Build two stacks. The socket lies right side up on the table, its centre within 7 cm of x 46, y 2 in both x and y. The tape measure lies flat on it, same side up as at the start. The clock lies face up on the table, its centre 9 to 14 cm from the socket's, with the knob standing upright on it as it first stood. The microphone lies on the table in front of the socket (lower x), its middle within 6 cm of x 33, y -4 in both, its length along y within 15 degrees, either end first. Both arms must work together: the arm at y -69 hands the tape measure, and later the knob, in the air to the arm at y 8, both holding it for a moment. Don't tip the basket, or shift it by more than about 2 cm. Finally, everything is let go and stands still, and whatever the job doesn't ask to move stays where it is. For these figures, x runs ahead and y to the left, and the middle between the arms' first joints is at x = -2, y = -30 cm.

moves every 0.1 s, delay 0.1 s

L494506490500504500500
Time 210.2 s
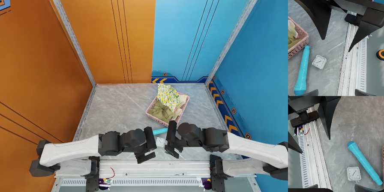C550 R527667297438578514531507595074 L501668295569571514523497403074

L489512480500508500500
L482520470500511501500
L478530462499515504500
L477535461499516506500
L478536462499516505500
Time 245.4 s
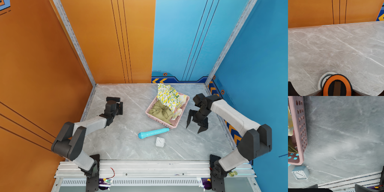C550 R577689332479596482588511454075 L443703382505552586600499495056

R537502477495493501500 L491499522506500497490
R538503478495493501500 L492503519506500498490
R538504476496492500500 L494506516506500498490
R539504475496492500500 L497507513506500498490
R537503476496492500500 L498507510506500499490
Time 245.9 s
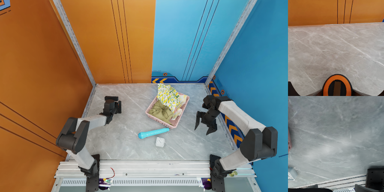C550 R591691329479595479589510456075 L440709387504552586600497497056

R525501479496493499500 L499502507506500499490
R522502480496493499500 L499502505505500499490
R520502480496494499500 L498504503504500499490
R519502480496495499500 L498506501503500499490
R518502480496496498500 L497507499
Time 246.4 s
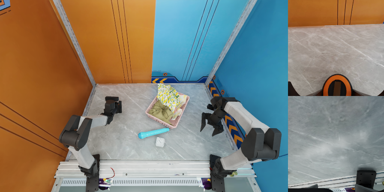C550 R599692328478595478590511458075 L440710389505549587600497497056

R515502480495495498500 L497506499
R514502481495495498500 L497507498
R512501481495496499500 L497508497
R512502481495497499500 L496509496
R512502481495497499500 L496510496
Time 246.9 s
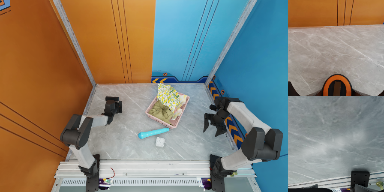C550 R603692327479595477591511460075 L440711390505548588600496496056

R512503481495497499500 L496511495
R509502482495497499500 L496510495
R506502483495497499500 L496509494
R504501483495497499500 L496507495
R503501483495497499500 L496507495
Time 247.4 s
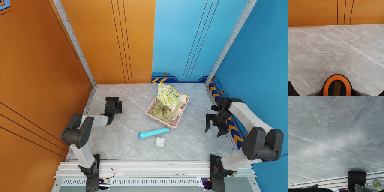C550 R606693327479595477591511461075 L440712390505548588600496496056

R503501483495498499500 L496507495
R503501483495498499500 L496506496
R503500486496498499500 L498503499
R502499491
R501498496
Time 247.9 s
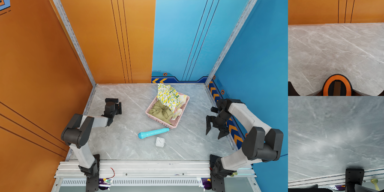C550 R606694323480594472592508462075 L440713389505547588600496497056

R500498499
hold
L499501498
L499501499
hold
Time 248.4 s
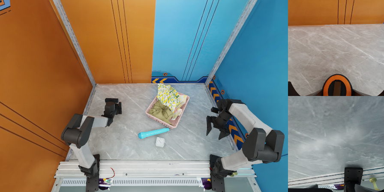C550 R606693322481594472592508463075 L440713389505547588600496496056

hold
hold
R500500501500501500466 L500500500500500501520
R500500501500501500466 L500500500500500501520
R500501501500501500480 L500500500500500501519
hold
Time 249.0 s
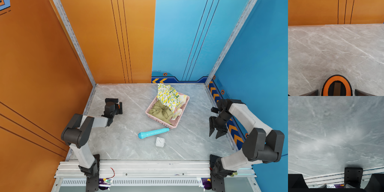C550 R606693322481594472592508463037 L440713389505547588600496496075

hold
hold
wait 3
L501491492499501500500
L501481484
L508475473497502499500
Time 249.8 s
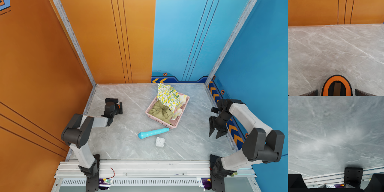C550 R607693322481594472592508463041 L439713388505547588600496496075

L515471465497502499500
L522475462496503498500
R503500496 L526488459493502499500
R506500491 L525499458491500499500
R509500487499500500500 L525503458491498500500
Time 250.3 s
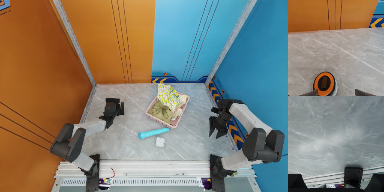C550 R607694322480594471592507461041 L450701378512546588599495489075

R507499489 L515505466492497500500
R509497487500497499500 L514502468494496500500
R511497482499496499500 L515500467494496500500
R514497478497497499500 L520498463495497499500
R512497481497496499500 L516498469495498499500
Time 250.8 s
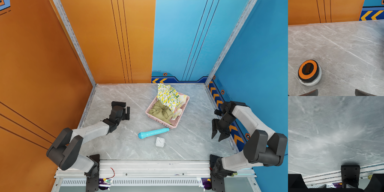C550 R611694317480594471591507458041 L461701366515552584599494486075

R513497478496496500500 L514498471496496499500
R514497474496496500500 L515499469495496500500
R517497469495496500500 L521496466495497500500
R513496474496495500500 L517492473497497499500
R513497474494495500500 L517488477498496498500
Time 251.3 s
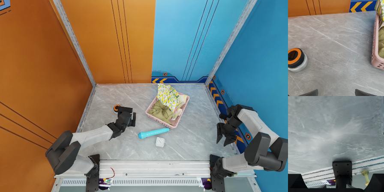C550 R616694310479592468590505456041 L471703354517557580598495483075

R514498472493495501500 L520484478499496497500
R517499468492496501500 L527482474499497496500
R513498473493495501500 L522484479500497496500
R513498475493494501500 L520487479499496497500
R513499475493494502500 L520490477498496498500
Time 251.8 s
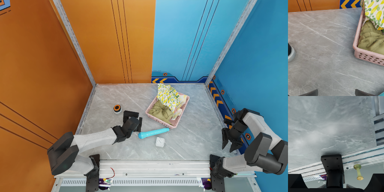C550 R622695302479590462590503456041 L481700345519558579598493482075

R515500472491495502500 L527491472497497498500
R511499476492495502500 L521494478498497499500
R510499478492495503500 L518498478497496500500
R510500478492495503500 L518500477497496501500
R511501475490496504500 L525499473496497501500
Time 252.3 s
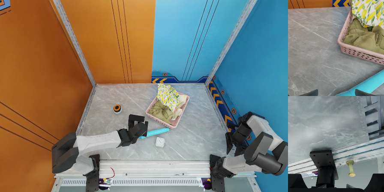C550 R626696294478587456589500455041 L492699336521560577598491481075

R508501480491495504500 L521497478497498500500
R508501480492495504500 L519498479497497500500
R508502480492495504500 L519499477498497500500
R508502480493496504500 L520500478498497500500
R507503481493495504500 L522502478498498500500
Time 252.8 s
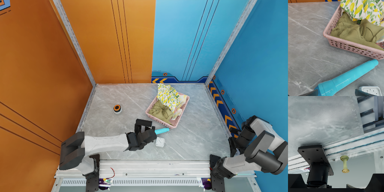C550 R629698287475582449589499454041 L503699326524562575597490478075

R507503484495495503500 L518503484498497500500
R506504486496495502500 L515503488499497500500
R506504488497496502500 L512505491
R506505490497496502500 L509505494
R507505492498496501500 L509505497
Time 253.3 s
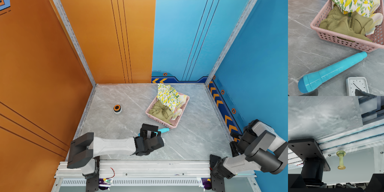C550 R630698281473579445589499455041 L510702321523564573597490478075

R506505494499496501500 L508503498
R506505495499496501500 L508501499500498499500
R506506495500496501500 L509501500
R505506495500496500500 L509501500
R505506495500496500500 L510502500
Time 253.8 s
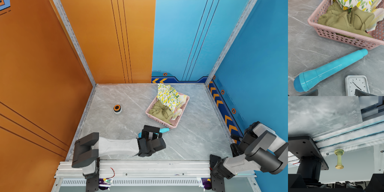C550 R630699279472577443589499455041 L511706320521565573597492479075

R505504497500496500500 L509499500501498497500
R506503499501497500500 L510496501501499496500
R506503500501497499500 L510493501501499495500
R506503501501497499500 L510492501501499495500
R505503501501497499500 L509493500501499496500
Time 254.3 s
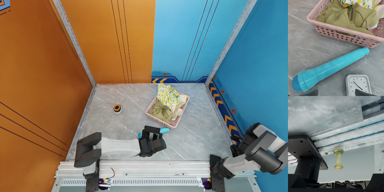C550 R630700278472577443590499456041 L511707320521565573597492479075

R505503501501497499500 L508493500501499496500
R504502501501497500500 L508493500501499496500
R503501501 L506495500
L503497500
hold
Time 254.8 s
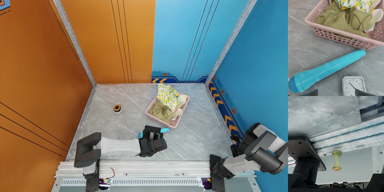C550 R631700278474578443591499458041 L513706320523564573597489479075

hold
hold
L508501501
L517502501
L523503501
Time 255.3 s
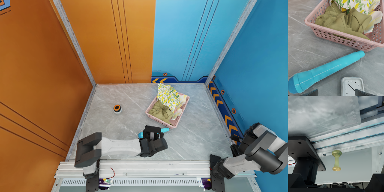C550 R631700278474578443591500458041 L516705321523563574597488480075

L521504499
L516505499499500503500
L511506499499500504500
L507507499499500505500
L503508499499500506500
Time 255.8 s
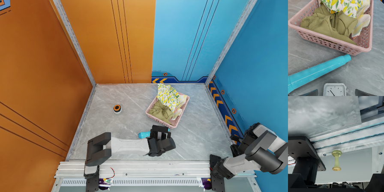C550 R631700278474578443591500458041 L527705321526562574597485480075

R499507498501500499500 L498513499498500507500
R499514495503500498500 L494518498498500508500
R498520493503500498500 L490523498498500509500
R498522493504500498500 L489526498498500510500
R501516497504500497500 L490520498498500509500
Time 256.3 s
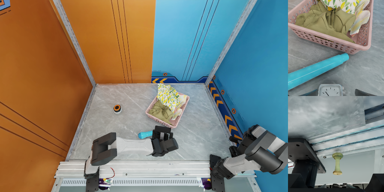C550 R630704276473578443591501458041 L529710321523564574597488480075

R502514498504500497500 L491518498498500508500
R502512498503500497500 L492515498499500507500
R501511497502500498500 L493515499499500507500
R500509497 L492514498499501507500
R501508497 L492513499498501506500
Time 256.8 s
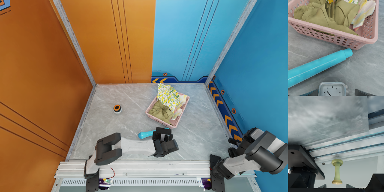C550 R630709275474579445591500458041 L528715321520565573598493480075

R500508496 L492512498498501506500
R499508496 L492514498498501507500
R499508496 L492516498498501507500
R499506497 L492513498498501506500
R499504497 L492509498499501505500
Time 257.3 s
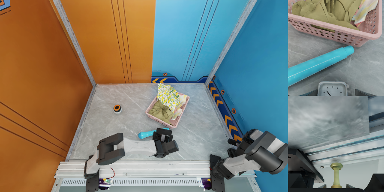C550 R630711275475580445591500458041 L528718321518566573598495480075

R499503497 L493506498499501505500
R498502497 L493506499499501505500
R498502497 L493506499499501505500
R498502497 L493505498499501505500
R499501498 L493505498499500504500
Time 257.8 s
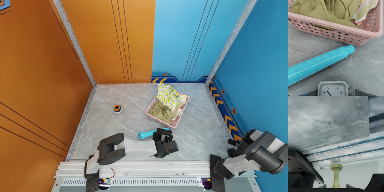C550 R630711274475580445591500458041 L528718321518566573598496480075

L494504499499500503500
L496502499
L498501500
hold
hold
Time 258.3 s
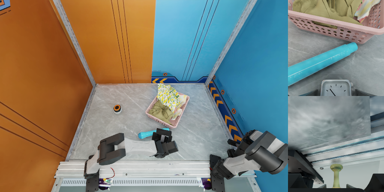C550 R630711274475580445591500458041 L526719321516567572598499480075

hold
hold
R500500500500500500460 L501500500500500500460
R500500500500500500460 L501500500500500500460
R500500500500500500474 L501500500500500500460
R500500500500500500482 L501500500500500500460
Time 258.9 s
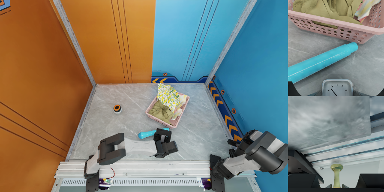C550 R630711274475580445591500458019 L526719321516567572598499480054

R500500500500500500482 L500500500500500500460
R500500500500500500482 L500500500499500500460
R500495501 L500491500
R501491503 L500482500
R502484505 L500471501
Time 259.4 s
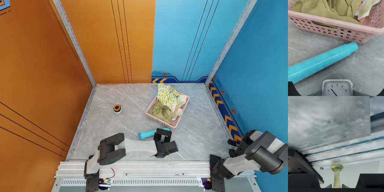C550 R630711274475580445591500458019 L526718321515568572598500480054

R503478508501501500490 L499461501
R503471513502501500490 L494452504
R500467516503502500490 L491443505
R496466522505502500490 L481443512501501496490
R491467526507502500490 L473446520501501495490
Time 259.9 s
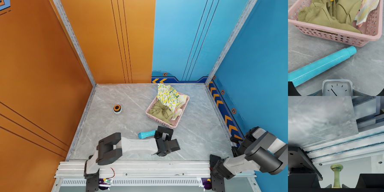C550 R634705279478582448591498459019 L525708321514569571598502479054

R489474521505503501490 L474461520501501496490
R487475524507504501490 L468477522
R485474529509505500490 L466489521
R487477527508504500490 L473493515
R485477532510504499490 L474489521501502496490
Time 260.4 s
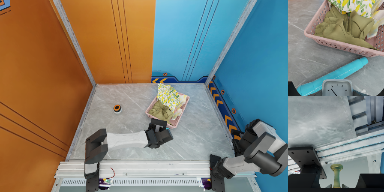C550 R633699289482587455592499460019 L512702329511570571598504480054

R481477535511505500490 L478485524502503493490
R481478531510505500490 L481485520502503493490
R477478534510505501490 L480486523502502493490
R472479534509505503490 L482487524502503492490
R471479533508505504490 L481489522502503493490
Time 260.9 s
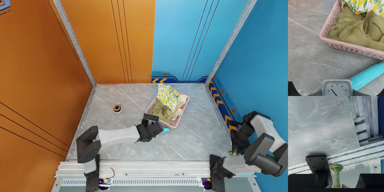C550 R630694301484592465592500460019 L502702337512570570598503480054

R468480534508505505490 L480489525503503493490
R465482534506506507490 L483489525503503493490
R462483535505505508490 L483489525503504493490
R459484534504505509490 L483489525504503494490
R457484533503505510490 L484490525504503494490
